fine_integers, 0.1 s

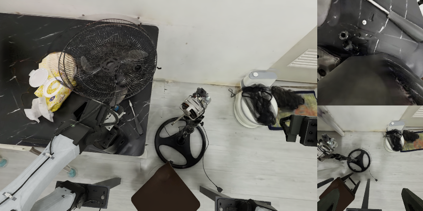R 277 -349 312, 47 3 -88, 3 -100 -2, 92. L 242 228 74, 19 -8 -98, -51 -86 -3, 6. Camera 134 23 820, 30 3 -95, 9 -100 0
27715,-34923,31196,-30273,-382,-7507,9220,24208,22848,7390,29879,-8255,3237,600

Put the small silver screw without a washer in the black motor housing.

27712,-34923,31212,-30273,-386,-7517,9220,24295,22872,6909,29937,-8389,2931,340
